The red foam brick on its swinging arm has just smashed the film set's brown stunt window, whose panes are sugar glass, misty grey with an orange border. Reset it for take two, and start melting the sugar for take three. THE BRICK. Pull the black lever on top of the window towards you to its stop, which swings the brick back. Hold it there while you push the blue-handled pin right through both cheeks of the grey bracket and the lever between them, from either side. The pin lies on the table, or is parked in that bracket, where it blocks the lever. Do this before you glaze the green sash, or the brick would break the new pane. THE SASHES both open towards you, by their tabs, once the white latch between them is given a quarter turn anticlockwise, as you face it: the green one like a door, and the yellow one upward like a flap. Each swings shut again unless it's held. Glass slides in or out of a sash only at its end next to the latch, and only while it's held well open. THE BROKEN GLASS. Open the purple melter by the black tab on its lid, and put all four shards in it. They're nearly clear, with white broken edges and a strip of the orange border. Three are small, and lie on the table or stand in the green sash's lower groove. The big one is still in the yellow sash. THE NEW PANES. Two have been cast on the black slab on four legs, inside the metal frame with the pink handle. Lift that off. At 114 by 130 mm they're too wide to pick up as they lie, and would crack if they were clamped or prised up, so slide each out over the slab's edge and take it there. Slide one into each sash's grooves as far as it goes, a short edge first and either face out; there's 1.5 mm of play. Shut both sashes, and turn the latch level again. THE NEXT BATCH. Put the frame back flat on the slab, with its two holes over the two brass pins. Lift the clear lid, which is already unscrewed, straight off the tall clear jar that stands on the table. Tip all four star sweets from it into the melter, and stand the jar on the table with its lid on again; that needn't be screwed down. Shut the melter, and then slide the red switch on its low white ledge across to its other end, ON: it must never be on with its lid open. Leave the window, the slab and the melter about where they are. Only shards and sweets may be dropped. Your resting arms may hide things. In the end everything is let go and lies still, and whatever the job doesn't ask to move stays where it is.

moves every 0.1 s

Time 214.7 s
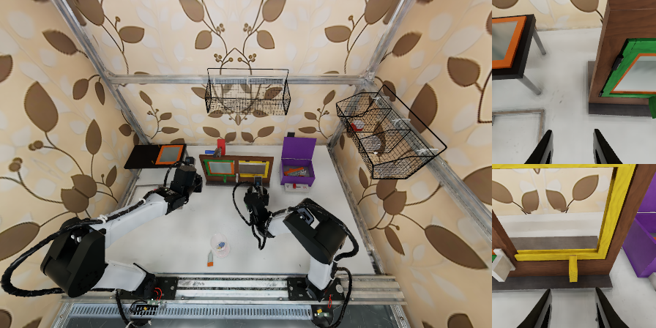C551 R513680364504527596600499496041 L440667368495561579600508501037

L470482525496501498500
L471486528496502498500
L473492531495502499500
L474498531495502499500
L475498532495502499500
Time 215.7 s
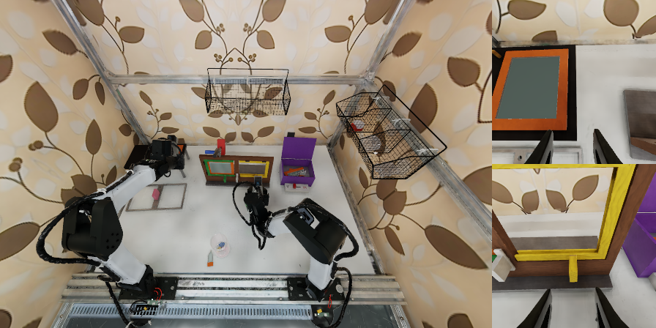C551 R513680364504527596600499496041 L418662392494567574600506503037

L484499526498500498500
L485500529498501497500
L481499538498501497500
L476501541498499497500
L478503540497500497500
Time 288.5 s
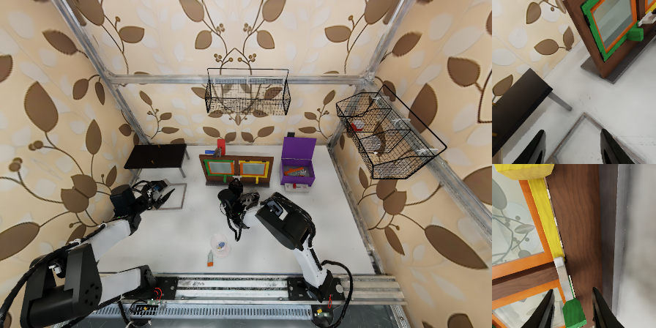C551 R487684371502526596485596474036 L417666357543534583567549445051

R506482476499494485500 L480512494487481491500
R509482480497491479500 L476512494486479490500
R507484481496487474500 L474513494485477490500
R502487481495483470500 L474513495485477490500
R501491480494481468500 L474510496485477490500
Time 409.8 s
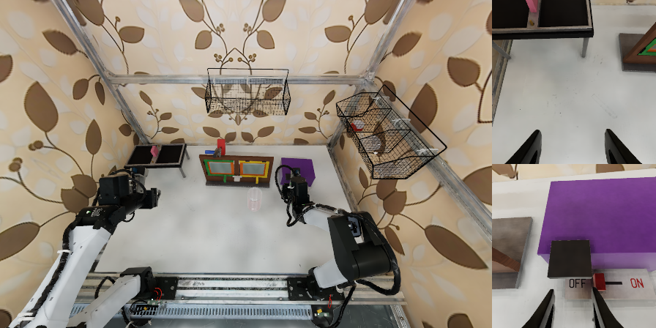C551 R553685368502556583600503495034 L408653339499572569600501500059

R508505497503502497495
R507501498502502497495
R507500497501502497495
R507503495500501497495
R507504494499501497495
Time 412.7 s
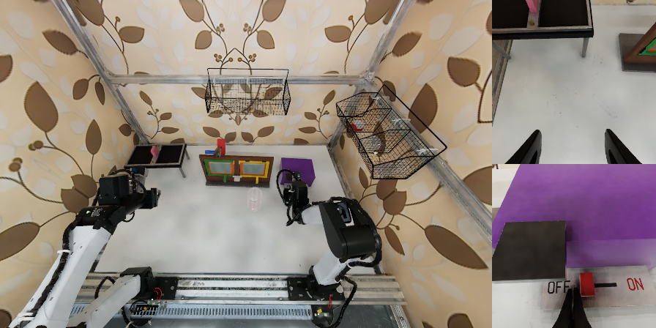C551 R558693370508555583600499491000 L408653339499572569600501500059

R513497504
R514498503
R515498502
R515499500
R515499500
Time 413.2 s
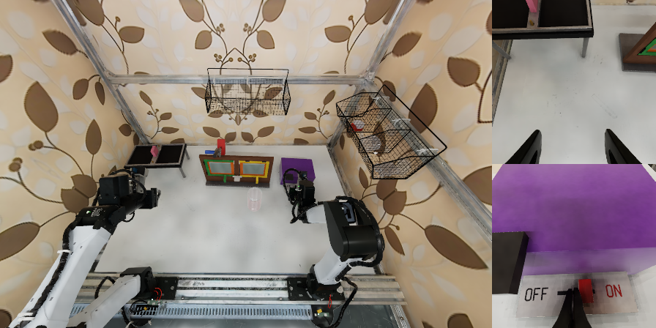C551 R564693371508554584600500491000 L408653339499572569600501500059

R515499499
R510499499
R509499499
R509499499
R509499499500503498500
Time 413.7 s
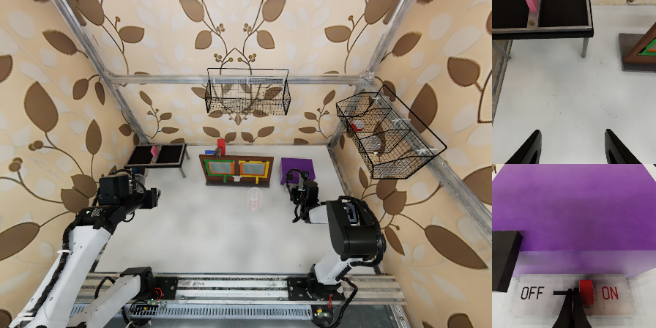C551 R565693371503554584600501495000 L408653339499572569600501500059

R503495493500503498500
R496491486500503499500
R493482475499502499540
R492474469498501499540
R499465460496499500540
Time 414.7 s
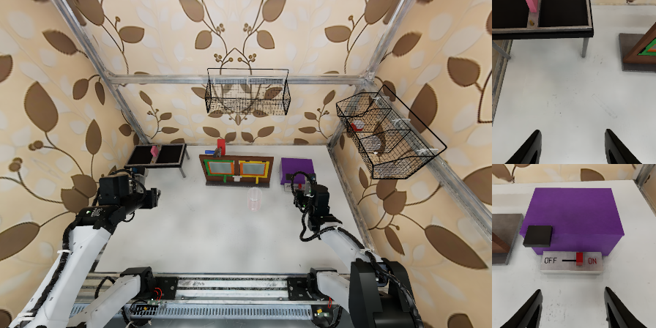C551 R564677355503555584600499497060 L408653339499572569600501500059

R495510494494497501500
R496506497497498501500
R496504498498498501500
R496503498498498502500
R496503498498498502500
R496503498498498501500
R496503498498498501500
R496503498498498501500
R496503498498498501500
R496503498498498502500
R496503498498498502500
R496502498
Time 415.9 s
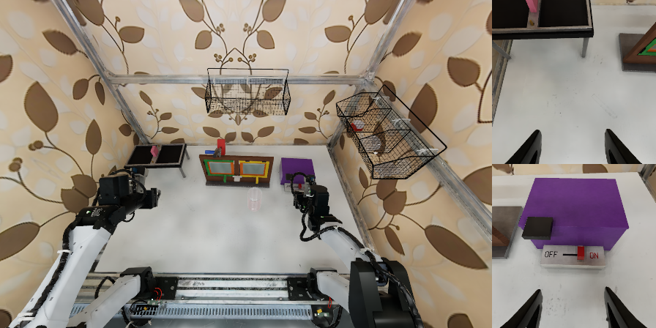C551 R564678354502557582600499498060 L408653339499572569600501500059

R497502499
R497502499
R498501499
R498501499
R498501499
R498501499
R498501499
R498501499
R498501499
R498501499
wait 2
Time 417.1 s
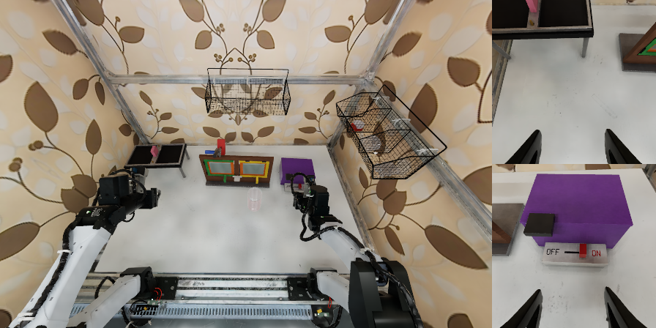C551 R564679353501558581600500499060 L408653339499572569600501500059

hold
hold
hold
hold
hold
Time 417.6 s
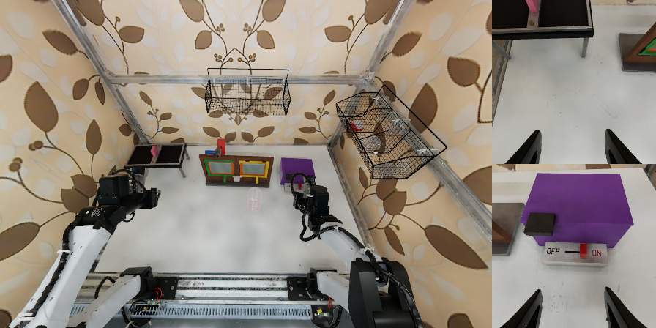C551 R563679353500558581600500499060 L408653339499572569600501500059

hold
hold
hold
hold
hold
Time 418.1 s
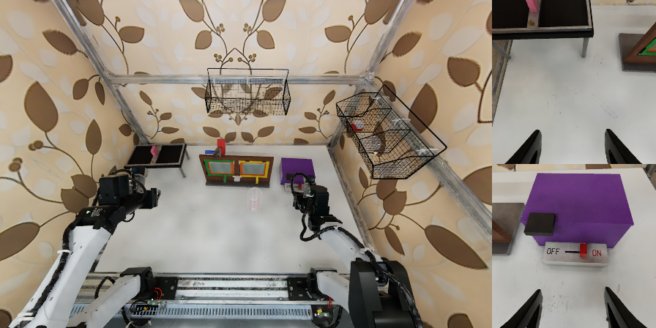C551 R563679353500558581600500499060 L408653339499572569600501500059

hold
hold
hold
hold
hold
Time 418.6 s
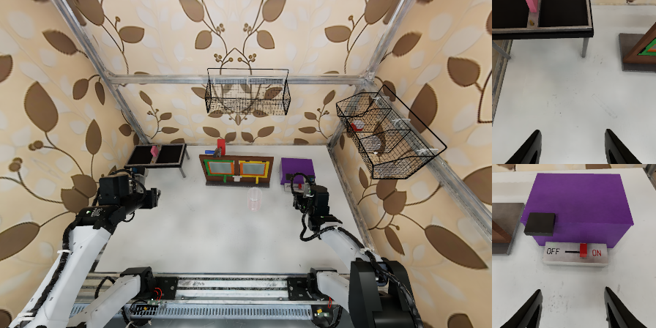C551 R563679353500558581600500499060 L408653339499572569600501500059

done
